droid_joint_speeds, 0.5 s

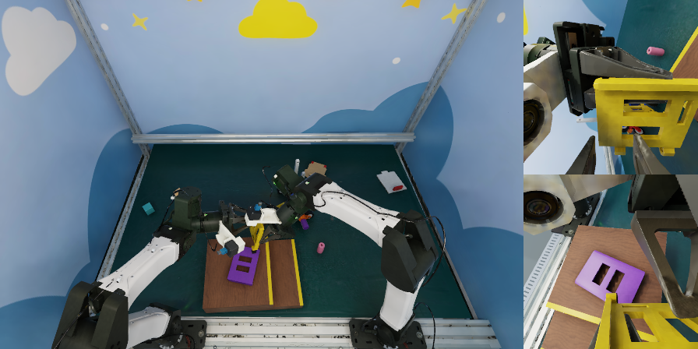R joints 42 106 87 -56 -45 -56, 219 44 170, -32 65 -68, 94 29 -16, 16. L joints -17 70 36 6 56 102, 264 81 206, 24 -94 -26, -26 20 -95, 32. Camera -126 36 892, 63 1 -78, 0 -100 -1

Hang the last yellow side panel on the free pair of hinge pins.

[0.00, 0.00, 0.00, 0.00, 0.00, 0.00, 1.00, 0.34, -0.04, 0.05, -0.10, -0.02, -0.02, 0.66]
